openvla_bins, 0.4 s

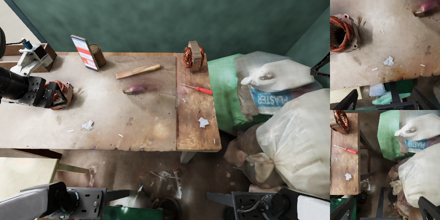R 367 -82 308, 2 -1 100, 100 2 -2, 95. L -325 -31 417, 7 21 97, 99 13 -10, 79. Camera 543, -1 -46 -89

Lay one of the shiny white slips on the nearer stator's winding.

128 128 128 128 128 128 255 135 148 159 113 132 140 192
